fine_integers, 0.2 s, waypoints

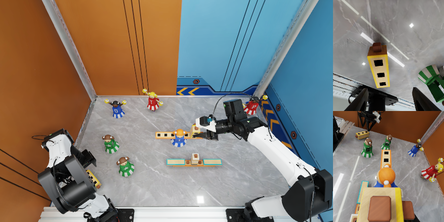R 295 -65 253, 16 86 -48, 96 -1 29, 43. L 179 427 92, -9 -18 -98, 71 -70 7, 64. Camera -122 63 883, 64 0 -77, 0 -100 0
29467,-6505,25311,-15097,-17790,-11988,4290,17945,42658,9198,27679,11448,-2277,6371

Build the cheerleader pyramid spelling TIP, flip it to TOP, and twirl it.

29486,-6501,25321,-15093,-17796,-12001,0,17051,43348,8057,27616,12105,-3284,6354
